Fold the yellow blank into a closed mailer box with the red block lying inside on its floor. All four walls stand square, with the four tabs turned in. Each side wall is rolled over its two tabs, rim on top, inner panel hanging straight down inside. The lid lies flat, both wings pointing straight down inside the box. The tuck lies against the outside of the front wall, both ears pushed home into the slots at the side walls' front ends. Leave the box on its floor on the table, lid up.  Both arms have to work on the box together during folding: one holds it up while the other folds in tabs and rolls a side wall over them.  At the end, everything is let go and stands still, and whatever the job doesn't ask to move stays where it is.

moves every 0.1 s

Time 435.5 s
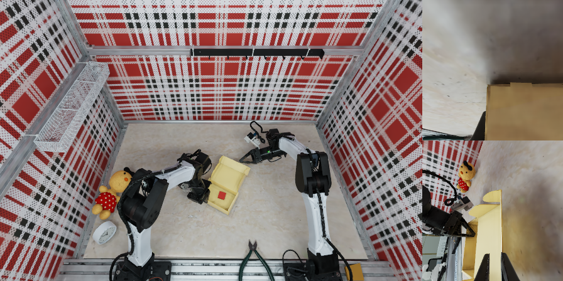C551 R536707385406533488524585547014 L494723340529594484550500587002

R525466501 L499500498
R513482490493504494516
R504498484490509488516
R499506482489514483508
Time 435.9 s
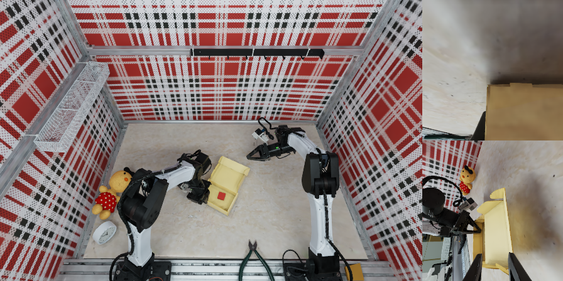C551 R542701382408538491532586539029 L493723339529594483550501587002

R497500493495517481500
R498497502499518480500
R499500505498520480500
R501506504496521480500
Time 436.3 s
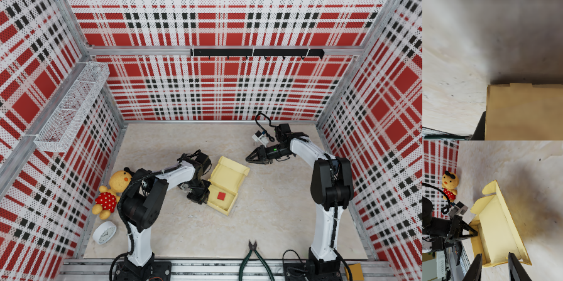C551 R541699378416555502553580528029 L493723339529594483550501587002

R502508502495521479500
R503507502495521479500
R504505501496521479500
R505505499496522479500
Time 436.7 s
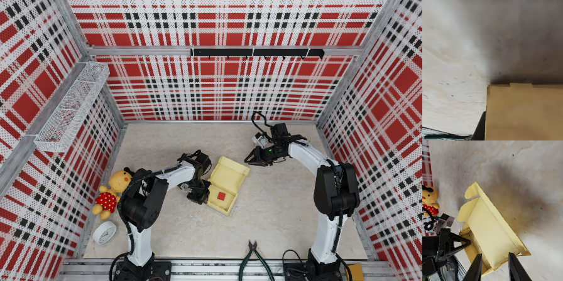C551 R540700377430571511572568512029 L493723339528594482550501587002

R505506498496522478500
R506506497496522478500
R507506497496522478500
R509506495495522478500
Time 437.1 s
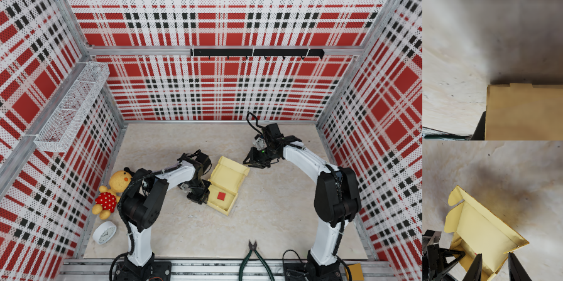C551 R540701375449584518585552495029 L493723339528594482550501587002

R510504495495523478500
R510500496496523478500
R510497497497523478500
R510498497497522478500
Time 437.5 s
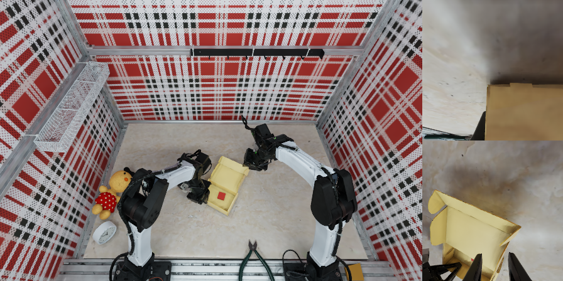C551 R539701372470593520591534477029 L493723339528594482550501587002

R511502495496523477500
R512508494494523477500
R513514492492523476500
R514516493494517481500
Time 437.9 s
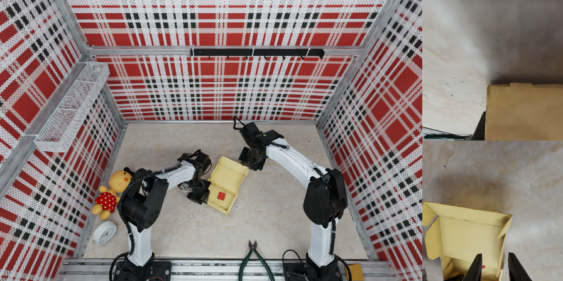C551 R539699370490598520590517459029 L493723339528594483550501587002

R514514495496512486500
R513510497498507490500
R510509501499505493500
R507508503500503494500
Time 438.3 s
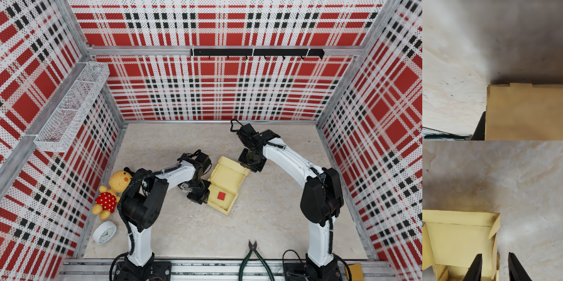C551 R541700369498598518588510453029 L493723339528594483550501587002

R505508503500502495500
R504508503500502496500
R502505502
R500502501
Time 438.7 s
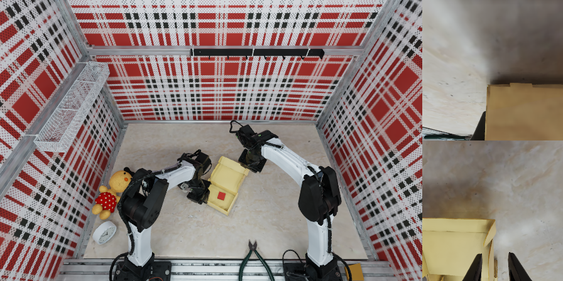C551 R542702370502598518587507451029 L493723339528594483550501587002

hold
hold
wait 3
R495507502
R491515505
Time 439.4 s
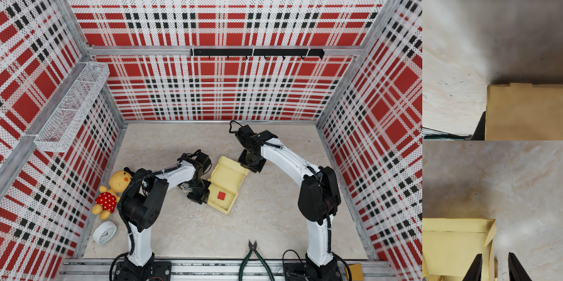C551 R542702370503598518587506451029 L493723339529594483550501587002

R491524504
R494527504
R498526502
R500522501
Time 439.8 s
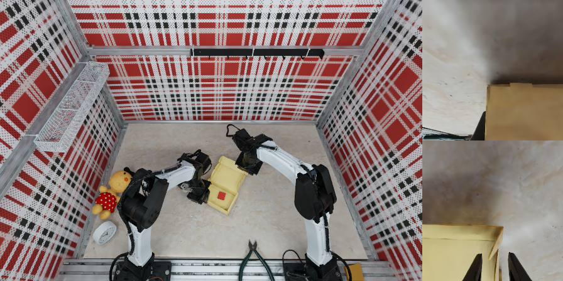C551 R540709370503598517587506452029 L493723339529594483550501587002

R504517499
R507512497
R510509495
R509504495
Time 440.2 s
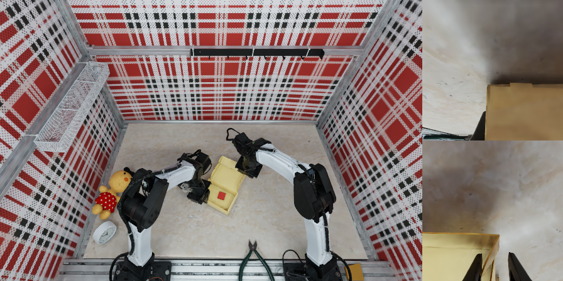C551 R541714369504599516587505452029 L493723340529594483550501587002

R509498496
R510494497
R512492497
R511490498502499502500
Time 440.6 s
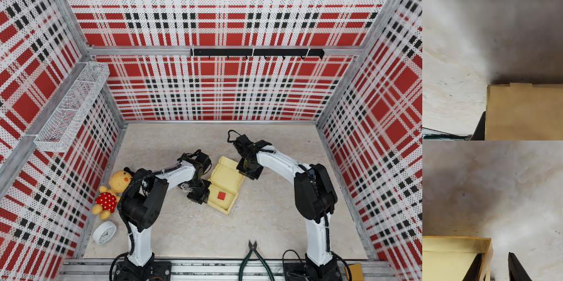C551 R542715368504599516587505451029 L493723340529594483550501587002

R508490499502498502500
R506491499502498502500
R504491498502498502500
R504491498
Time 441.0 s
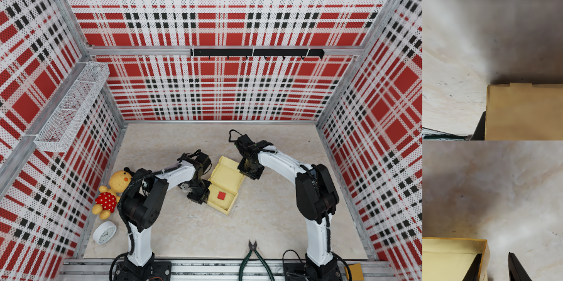C551 R543715368503599517587505451029 L493723340529594483550501587002

R504491498
R504492499
R502495500
hold
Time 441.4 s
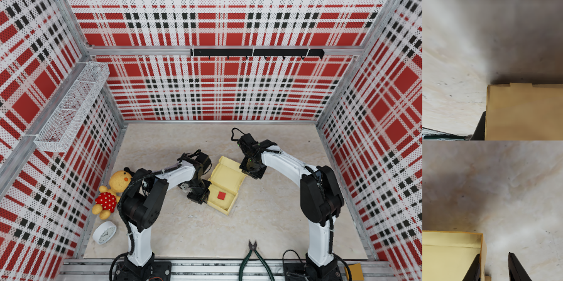C551 R544712368502598518588507452029 L493723340529594483550501587002

R499502498
R499502498
R499502499
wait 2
R496500501
R493499503
R493489504
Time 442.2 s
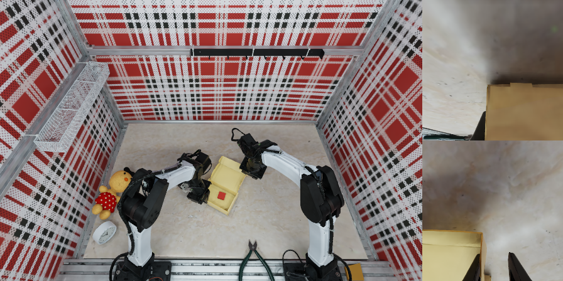C551 R544712368501598518588508453029 L493723340529594483550500587002

R494478506
R495472504
R497472500
R499482497497501498500
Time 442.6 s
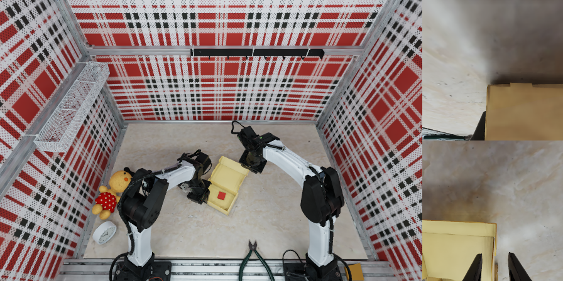C551 R543702371500598521588510453029 L493723340529594483550500587002

R499493495497501498500
R499500495497501498500
R499502497498501498500
R498502499
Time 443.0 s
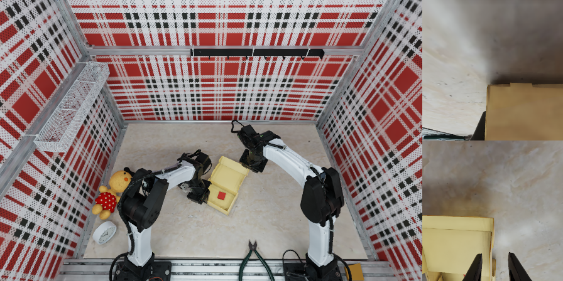C551 R543701369501598519588508453029 L493723340529594483550500587002

R498502500
R498502501
R499503502
R500503502
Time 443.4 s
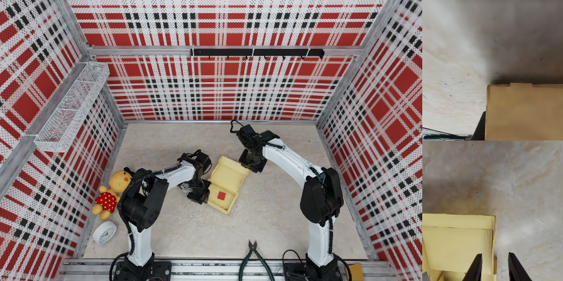C551 R542701369501598519588508452029 L493723340529594483550500587002

R501504501
R501502501
hold
hold
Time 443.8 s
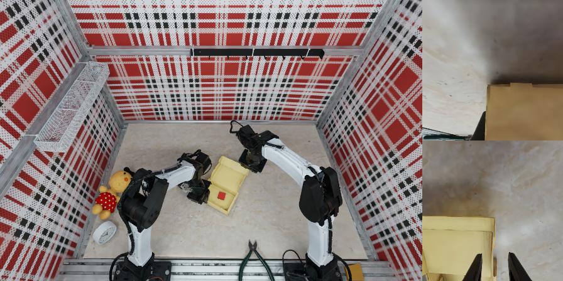C551 R543701369502598518587507452029 L493723340529594483550500587002

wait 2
R500511500
R500522500
R501532499
R501538499
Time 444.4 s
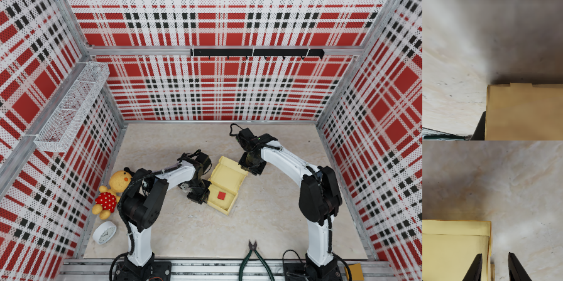C551 R543707368503599517587505452029 L493723340529594483550501587002

R502528500
R504516500
R505506500
R506502499
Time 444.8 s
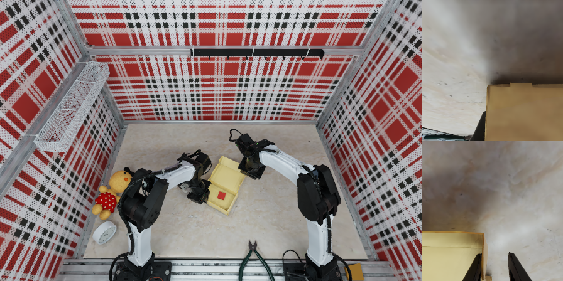C551 R544713367504599516587505452029 L493723340529594483550501587002

R504499499
R504496500
R503494500
R503494499
R501493501
R498492502
R497482503
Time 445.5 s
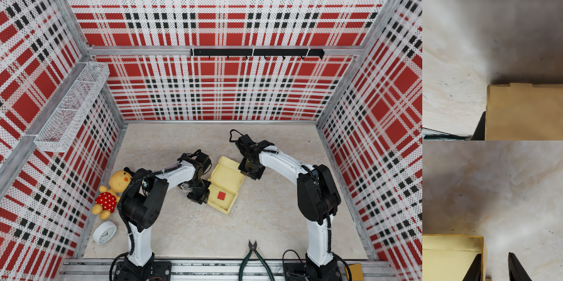C551 R544714368503599517587505452029 L493723339528594483550501587002

R497471504
R497463504
R499461501
R501472496
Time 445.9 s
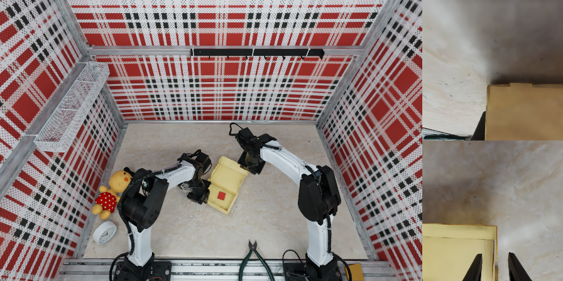C551 R542705370502598519587508452029 L493723339528594483550501587002

R503482495
R504490494
R502491496
R501491498
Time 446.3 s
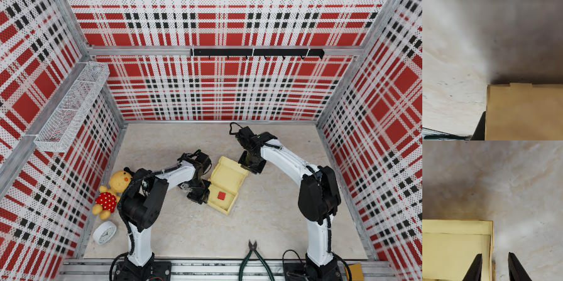C551 R543704369503599517587505452029 L493723339528594483550501587002

R500491500
R500491500
R499491500
R499493501
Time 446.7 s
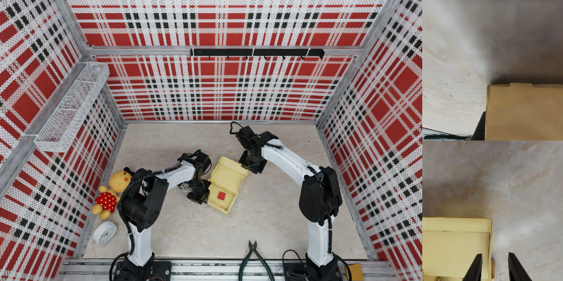C551 R543702369503598518587506452029 L493723339528594483550501587002

R499496501
hold
hold
hold
R512500492 L500500500500500499514
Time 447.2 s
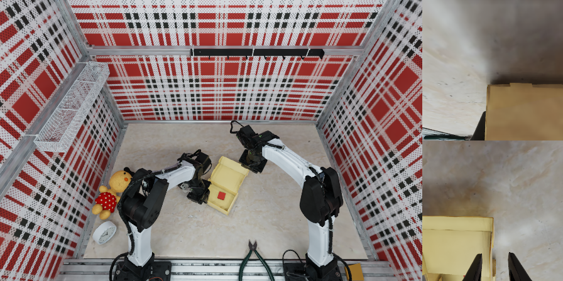C551 R543701369502598519587507452029 L493723339528594483550501587003

R525499483 L500500500500500499514
R535498475 L500500500500500500511
R527498484
R513503493504492502471
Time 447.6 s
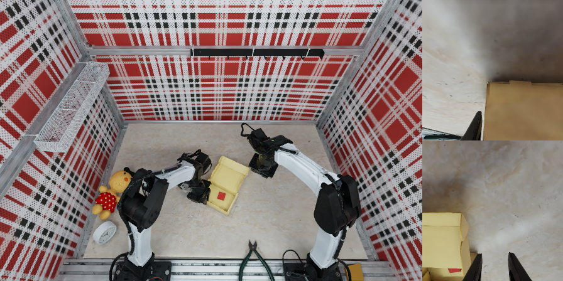C551 R552698362503598519587507451020 L493723339528594483550501587015

R502512498508484503471
R500518496510478502490 L500489500
R498513499513476503500 L500478499
R495508505516475505500 L500467500
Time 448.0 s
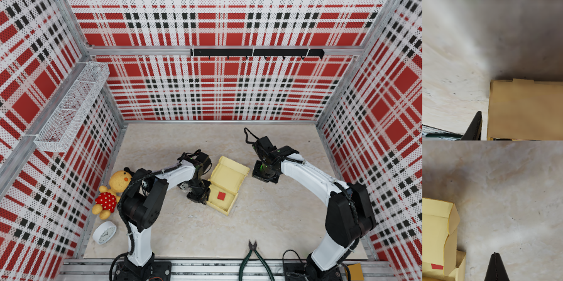C551 R554702358497597526594511468000 L493721339528594482550502587015

R495507507517474505500 L501459502
R496508507517474505500 L503465504510499500486
R495509507517474504500 L504476505516498502486
R494508507517473505500 L503487506522497504500
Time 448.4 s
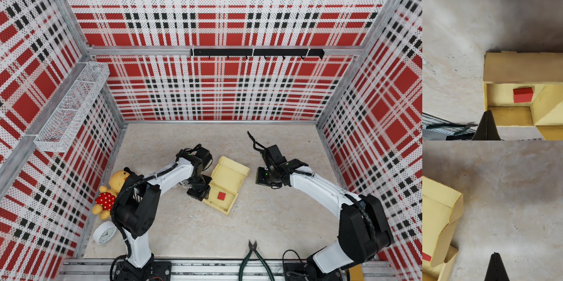C551 R555705357487592537598517493000 L495712339528595489550495587000

R493507507517473505500 L504493511525496505500
R494506506518473505500 L504494518528495505500
R493506505518473505500 L505492524530494504500
R493505504518472505500 L506491526532493504500
